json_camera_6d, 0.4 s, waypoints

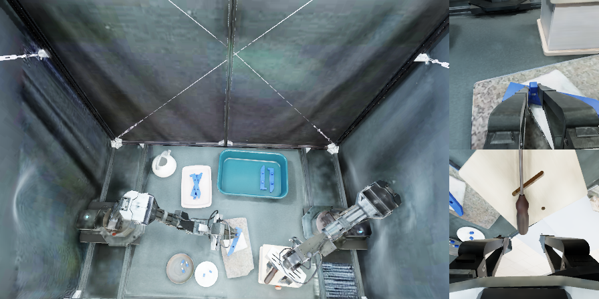R 187 481 976, -26 66 71, 74 60 -29, 46. L 50 385 1160, 92 26 28, -11 89 -45, 8. Camera 1258, 2 -45 -89
{"right": {"position": [0.187, 0.481, 0.976], "rotation": [0.617, -0.452, 0.644, 0.744, 0.602, -0.290], "gripper": 0.046}, "left": {"position": [0.050, 0.385, 1.160], "rotation": [0.366, -0.386, -0.847, -0.108, 0.886, -0.450], "gripper": 0.008}}

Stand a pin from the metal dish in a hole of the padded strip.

{"right": {"position": [0.187, 0.481, 0.977], "rotation": [0.617, -0.453, 0.644, 0.744, 0.602, -0.290], "gripper": 0.046}, "left": {"position": [0.050, 0.385, 1.159], "rotation": [0.363, -0.385, -0.848, -0.106, 0.887, -0.449], "gripper": 0.018}}
